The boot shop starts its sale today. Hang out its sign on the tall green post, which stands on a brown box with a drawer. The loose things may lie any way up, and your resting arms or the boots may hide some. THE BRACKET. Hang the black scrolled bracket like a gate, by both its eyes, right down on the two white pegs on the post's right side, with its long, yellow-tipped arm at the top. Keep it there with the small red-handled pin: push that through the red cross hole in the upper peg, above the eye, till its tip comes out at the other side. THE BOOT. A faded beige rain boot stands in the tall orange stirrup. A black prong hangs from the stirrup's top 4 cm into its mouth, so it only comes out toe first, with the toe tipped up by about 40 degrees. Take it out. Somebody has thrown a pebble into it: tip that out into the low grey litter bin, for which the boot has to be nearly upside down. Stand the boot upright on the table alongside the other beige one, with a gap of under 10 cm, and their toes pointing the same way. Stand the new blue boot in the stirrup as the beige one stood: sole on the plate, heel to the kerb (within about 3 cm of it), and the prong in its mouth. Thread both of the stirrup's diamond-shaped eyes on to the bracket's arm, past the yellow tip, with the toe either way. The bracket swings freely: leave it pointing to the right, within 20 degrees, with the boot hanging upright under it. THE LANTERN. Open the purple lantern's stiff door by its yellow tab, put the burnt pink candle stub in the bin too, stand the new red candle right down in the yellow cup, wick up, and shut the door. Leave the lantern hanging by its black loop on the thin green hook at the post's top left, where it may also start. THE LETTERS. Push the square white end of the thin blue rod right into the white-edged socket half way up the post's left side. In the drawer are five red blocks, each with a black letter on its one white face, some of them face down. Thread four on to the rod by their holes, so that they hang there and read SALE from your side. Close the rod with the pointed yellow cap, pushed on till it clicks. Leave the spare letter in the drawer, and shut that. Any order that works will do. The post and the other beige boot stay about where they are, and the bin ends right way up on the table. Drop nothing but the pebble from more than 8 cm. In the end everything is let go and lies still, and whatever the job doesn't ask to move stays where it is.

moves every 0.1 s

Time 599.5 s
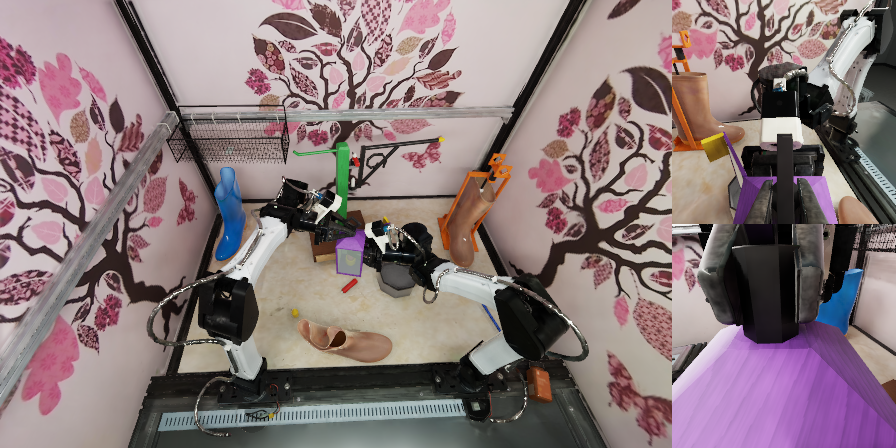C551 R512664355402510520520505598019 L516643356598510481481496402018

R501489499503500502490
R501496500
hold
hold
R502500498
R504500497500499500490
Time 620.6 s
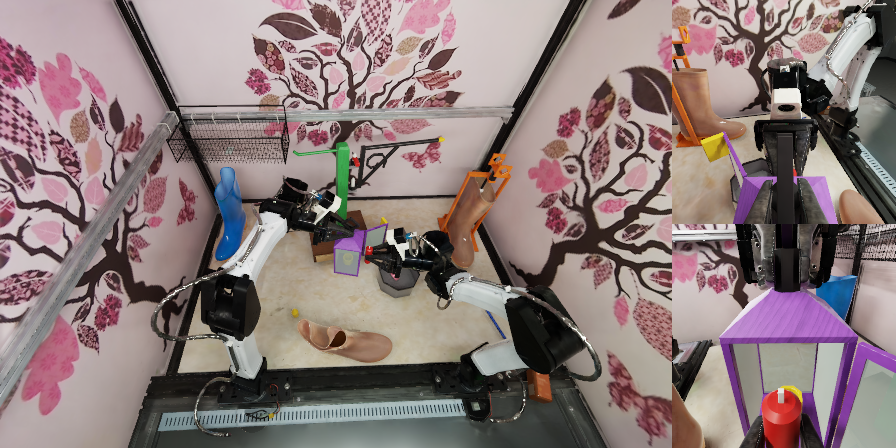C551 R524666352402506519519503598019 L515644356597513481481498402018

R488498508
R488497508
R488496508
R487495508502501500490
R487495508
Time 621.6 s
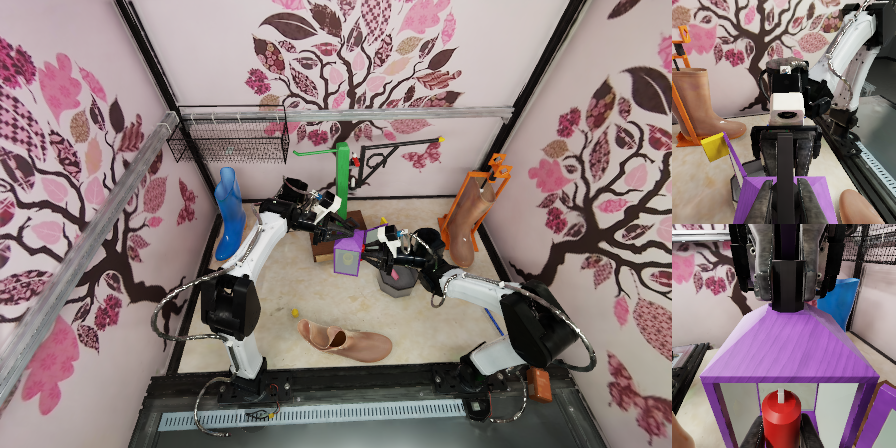C551 R518664353402506519519502598019 L515644356597513481481498402018

R489497508
R489499508
R488500507
R487499507
R486499507
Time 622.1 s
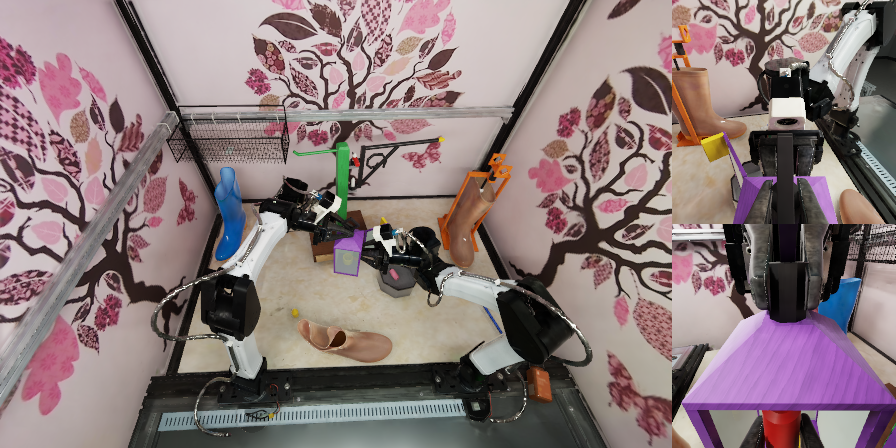C551 R515664354402506519519503598019 L515644356597513481481498402018

R487498508
R487499507
R488500507
R488500506
R489500506
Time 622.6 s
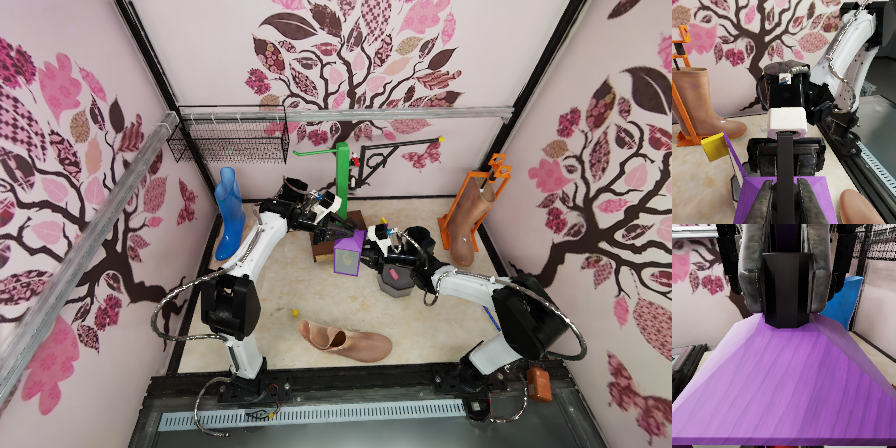C551 R512665354402507519519503598019 L515644356597513481481498402018

R491500506
R492499506
R493498506
R493497505
R494497505
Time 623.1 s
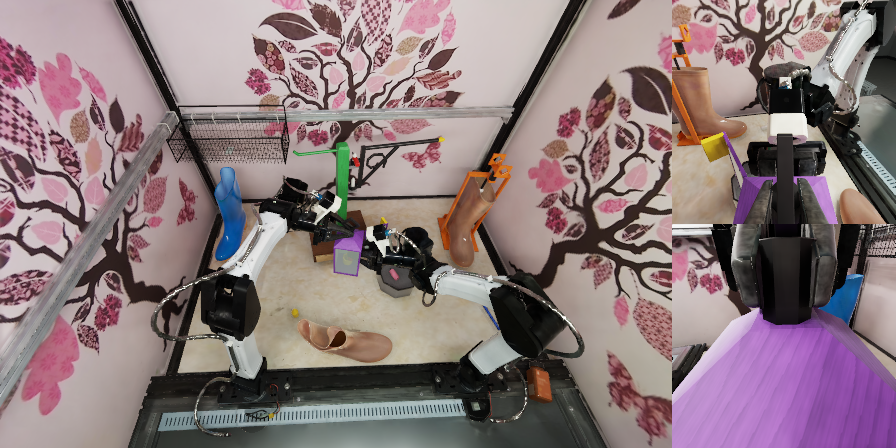C551 R512666354402508519520503598019 L515644356597513481482498402018

R494497505
R494497505
R495497504
R497497502
R499497501
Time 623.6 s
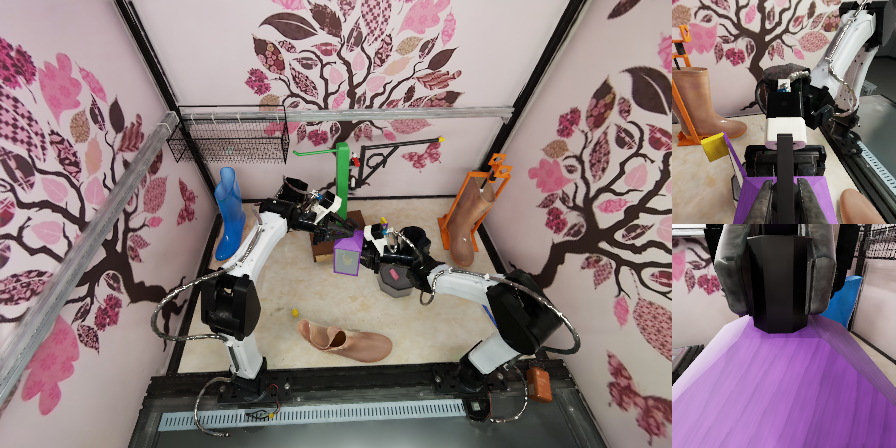C551 R510666356402507520520502598019 L515644356597513481482498402018

R500498501
hold
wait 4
R500500500501499500490
R500501500
R500502500
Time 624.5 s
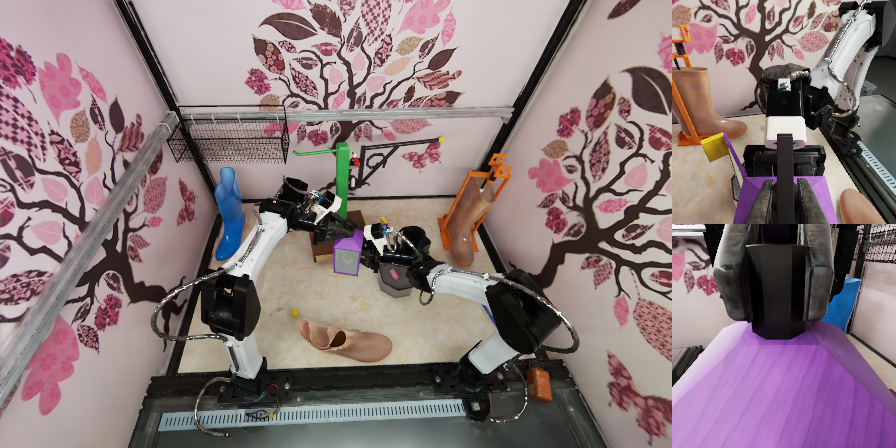C551 R510666356402506520520501598019 L515644356597513481482498402018

R500504500
R500505500
R500508499
R500510498
R501510498
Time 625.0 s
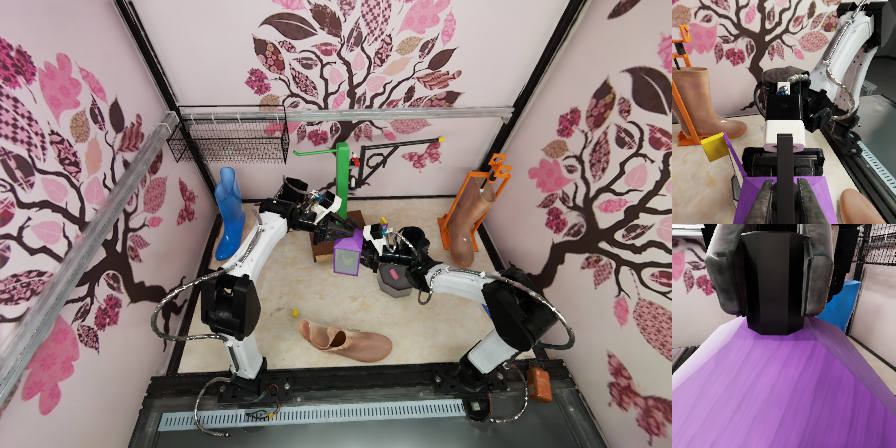C551 R510666357402505520520500598019 L515644356597513481482498402018

R501514498
R502517497
R502518496497500498490
R502519496496500497490
R502519496495500497490
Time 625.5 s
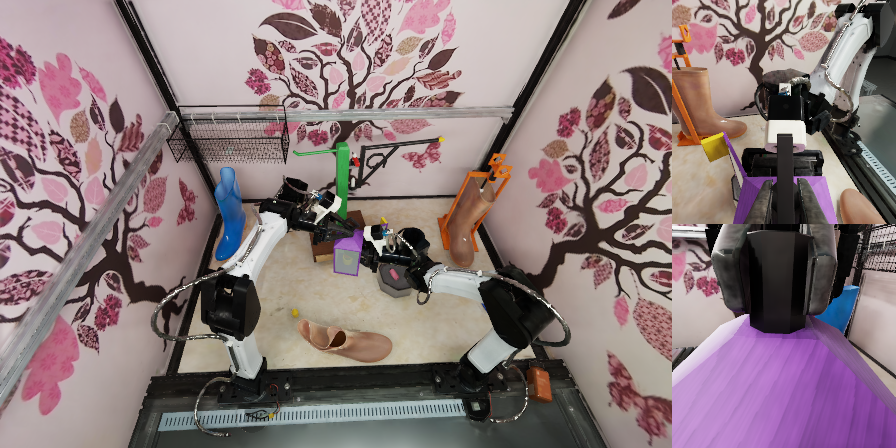C551 R509666357402503520520498598019 L515644356597513481482498402018

R503520497495500497490
R503519497495500497490
R503519497494500497490
R502519496494499496490
R502519496494500496490
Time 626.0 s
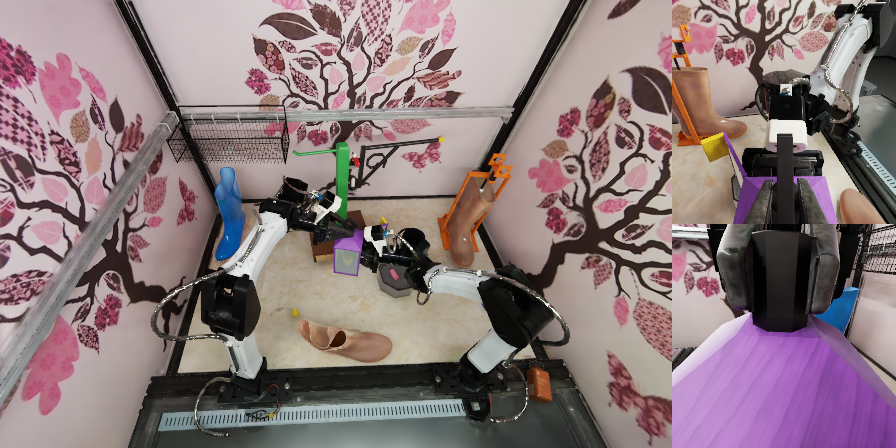C551 R509666357402502520520497598019 L515644356597513481482498402018

R502519496494500496490
R500500500500500500490
R500500500
L500498499
L500498499
R500500500499500499490 L500498499
R500501500497500499490 L500498499
R500500499496499498490 L500498500
R501499498495499498490 L500498500
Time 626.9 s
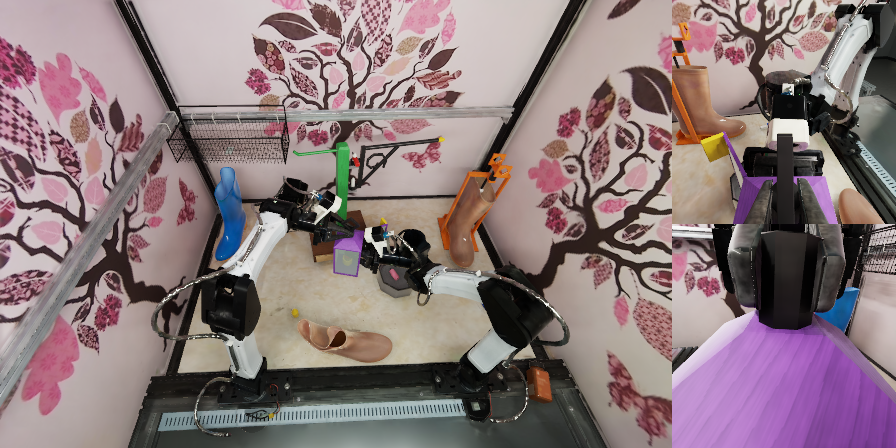C551 R510666356402502520520497598019 L515645356597514481482497402018

R501496498495499498490
R501494497495499499490 L500498499
R500492497496499499490 L500498499
R500492497497498500490
R500492498
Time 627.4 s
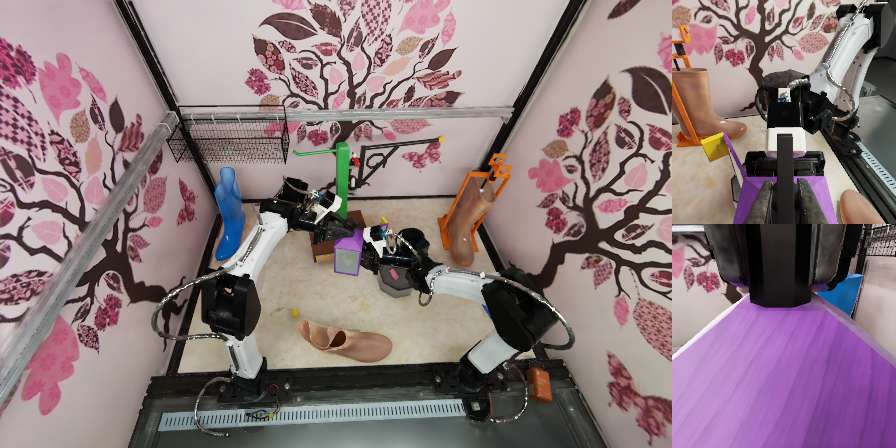C551 R510669356402508520520503598019 L515644356597513481481498402018

R500485499
R499481499503499504490
R499479499504499504490
R499479499505499505490 L500502500
R499479499505499504490 L500502500
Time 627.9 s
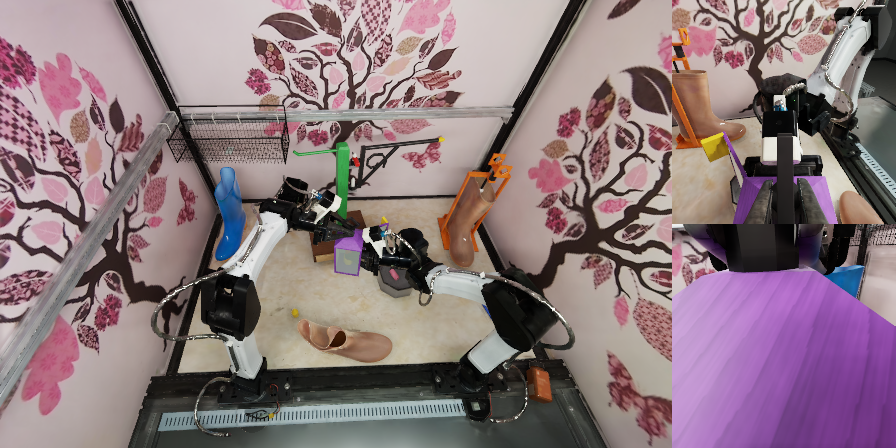C551 R510670356402509520520505598019 L515644356597512481481498402018

R499479499505499504490 L500502500
R499480499505499504490 L500503501
R499481499505499504490 L500504501
R499485499505499503490 L500505502
R500490500504499502490 L500505502
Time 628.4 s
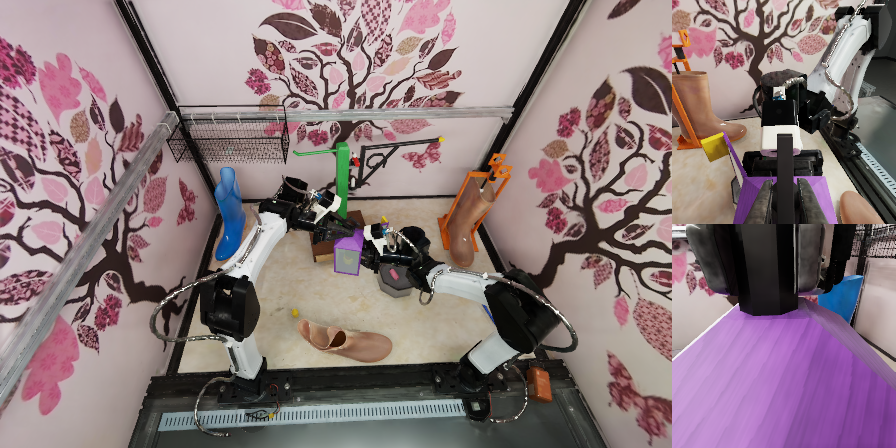C551 R510666356402506519519503598019 L515643356597512481481499402018

R500494500503500502490 L500505502
R500497500 L500504501
L500504501
R501504501 L500504501
R501505501 L500504501
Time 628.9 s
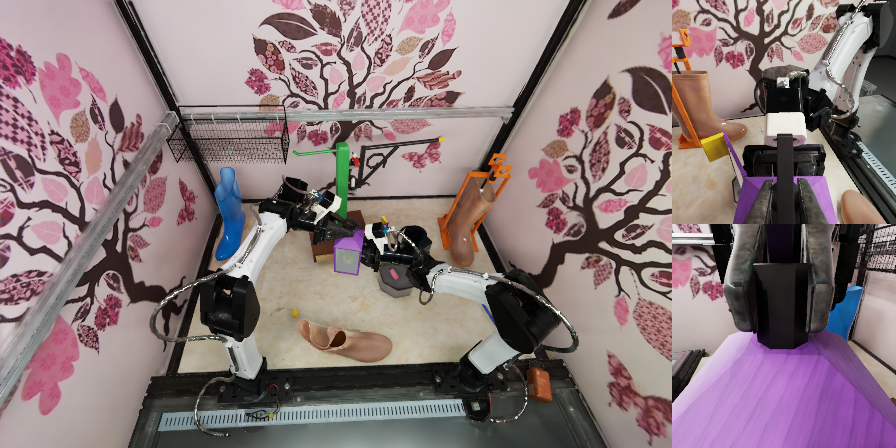C551 R510663355402503518518500598019 L515643356597513481481499402018

R501505501 L500503501
R501505500 L500503501
R501505500 L500503501
R501505500 L501502501
R501505500 L501502501
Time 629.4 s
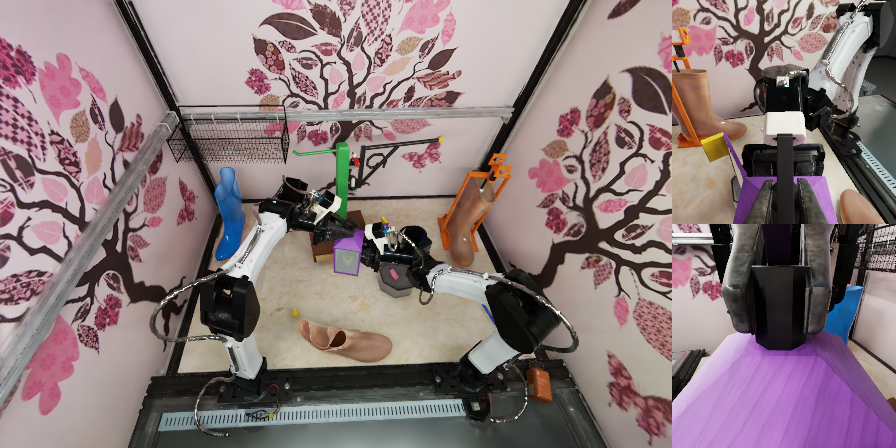C551 R510664355402503518518501598019 L515644356597513481481499402018

R500505500 L501502501
R500503500 L500502502
R500502500 L500501502
R500502500
R500502500
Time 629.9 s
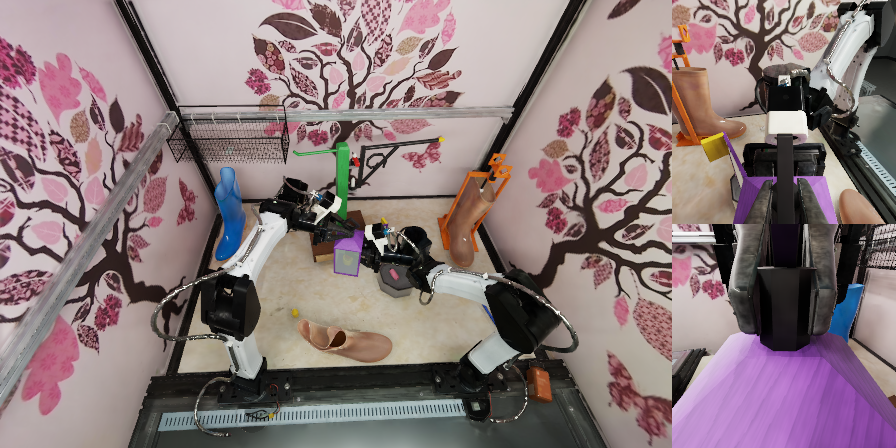C551 R510664355402504518519501598019 L515644356597513481481498402018

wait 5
R500502500
R500502500
R500504500
R500505501
R500507501501499500490
R500507501
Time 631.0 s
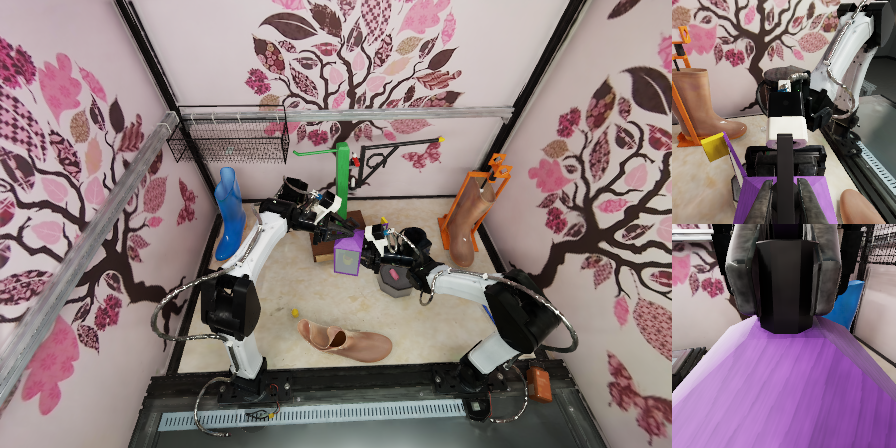C551 R510665355402505519519502598019 L515644356597513481481498402018

R499509501
R499512502
R499512502
R499514502
R499515501
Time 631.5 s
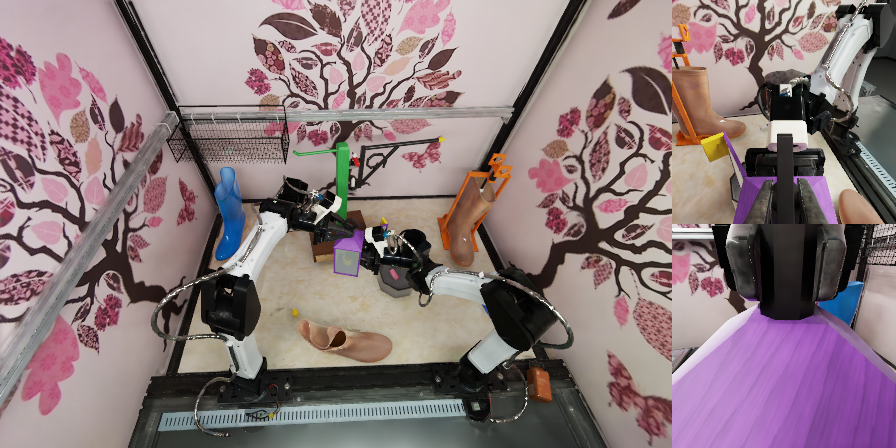C551 R510667355402504519519501598019 L515644356597513481481497402018

R499514501
R499513501499500499490
R499510501
R499508501
R499508501
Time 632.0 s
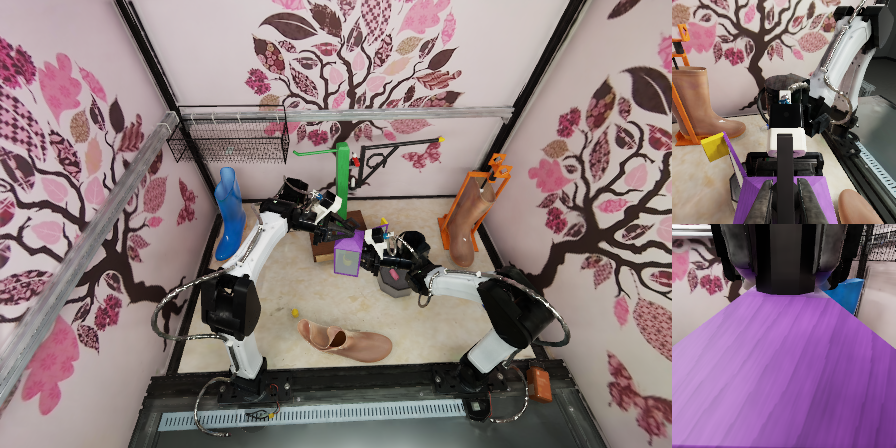C551 R510669355402504519519501598019 L515644356597513481481497402018

R499508501
R499508500
R499506500
hold
hold
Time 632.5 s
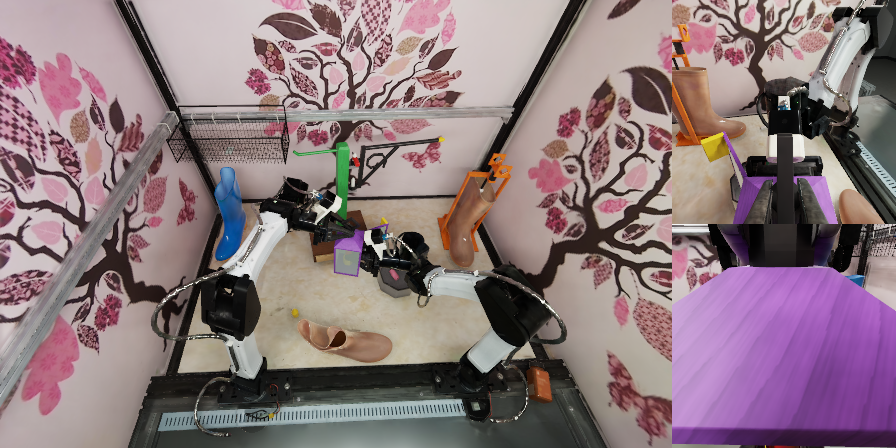C551 R510670355402504519519502598019 L515644356597513481481497402018

hold
R500501500500500500516
R500501500500500500516
R500501500500500500514
hold
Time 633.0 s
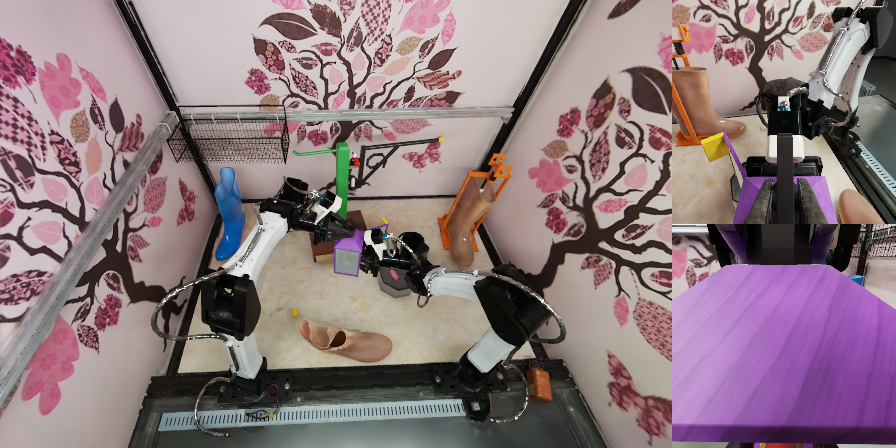C551 R510670355402504519519501598032 L515644356597513481481497402018

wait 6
R503501498499499500500
R507500495500498500500
R517500491499496499500
R525497488500495500500
R537492486501496500500
R543489483502496501500
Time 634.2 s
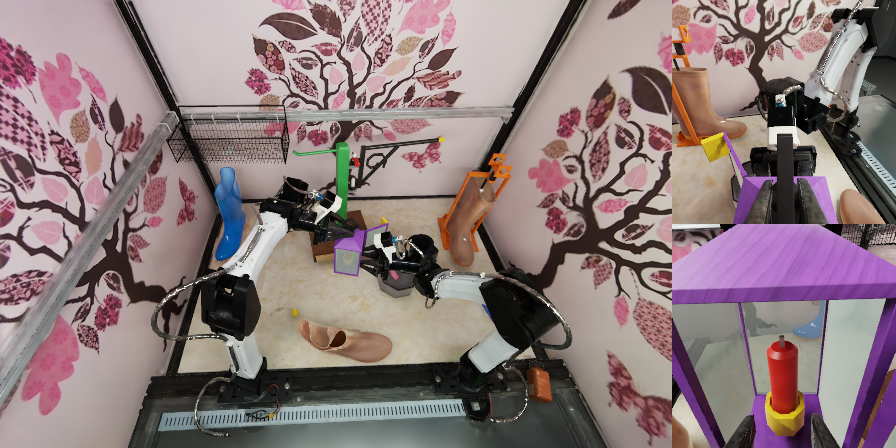C551 R519673354402506518518504598033 L515644356597513481481498402018

R548492485499498499500
R549499488496500498500
R541505496490505492500
R533511502485509487500
R526509504482512482500
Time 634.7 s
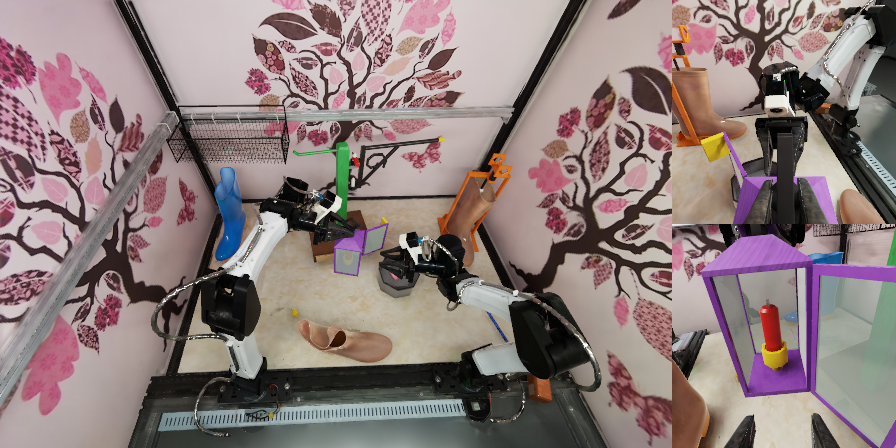C551 R536674353404515524526511596033 L515644356597513481481498402018

R526506506482514479500
R529504507481516476500
R532505505480516473500
R537505501478516470500 L504505501503499503490
R541504497477516467500 L508510503506497507490
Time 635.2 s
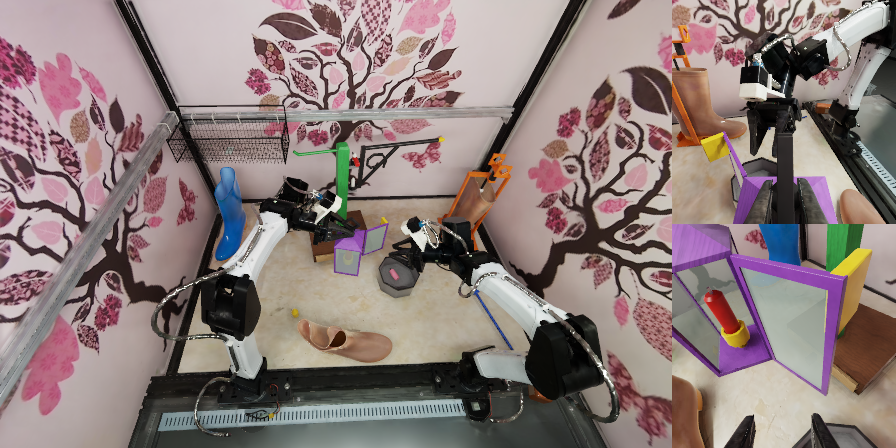C551 R546671359418545536548517586033 L515644356597514481481498402018

R547501493476515464495 L517519505513494513490
R551502490473515461495 L526527505519491519490
R554499490473514460500 L537532504525487525490
R555495488473513460500 L543534506530483527490
R549491490478510466500 L548530506535478526490
